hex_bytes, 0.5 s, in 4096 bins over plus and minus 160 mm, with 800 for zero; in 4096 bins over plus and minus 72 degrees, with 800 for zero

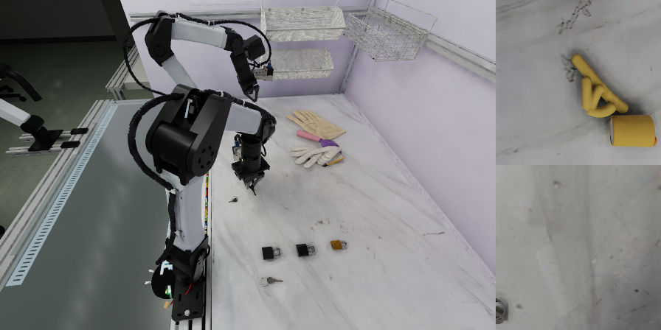R 6 572 447, -2 100 -5, 89 4 45, 20. L 20 493 875, 32 95 8, 24 1 -97, 65. Camera 615, 0 73 68, 100 0 0

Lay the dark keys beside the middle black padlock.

8018028007FD803801CE2800800800800800800537
